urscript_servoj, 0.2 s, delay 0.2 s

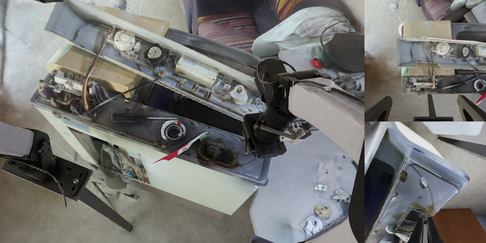R joints 31 97 61 -56 -8 88, 218 -145 55, -13 10 -99, -84 -55 5, 7. L joints 14 76 99 -85 7 11, 268 355 326, 47 0 -88, 2 -100 0, 92. Camera -76 -77 705, 42 16 -89, 36 -93 0
servoj([0.5372, 1.6973, 1.0596, -0.9817, -0.1363, 1.5323]) # right
rq_move(237) # right
servoj([0.2357, 1.3177, 1.7276, -1.4853, 0.1215, 0.1900]) # left
rq_move(0) # left

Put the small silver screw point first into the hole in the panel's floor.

servoj([0.6953, 1.6585, 1.2458, -1.0877, 0.1372, 1.4714]) # right
rq_move(246) # right
